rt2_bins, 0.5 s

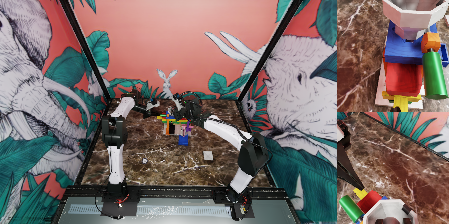R 420 20 239, 65 56 -51, 65 -76 0, 19. L 442 121 165, 2 -86 -51, -100 -3 0, 0. Camera -129 56 874, 64 -1 -77, 1 -100 1

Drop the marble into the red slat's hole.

0 128 129 127 128 128 129 239 128 128 128 128 128 128 255
